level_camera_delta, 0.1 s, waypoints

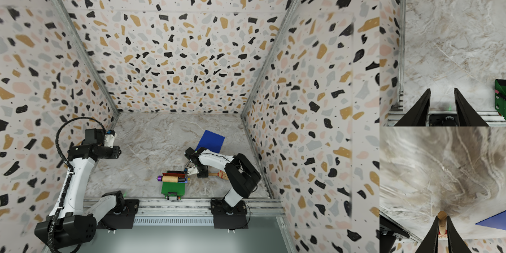R 122 843 315, 24 97 1, -1 -1 100, 14. L -387 674 366, 0 87 48, 100 -1 1, 43. Camera 872, 3 76 64, 100 -4 0

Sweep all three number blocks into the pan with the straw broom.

R498514501500500500486 L501500501501501501501
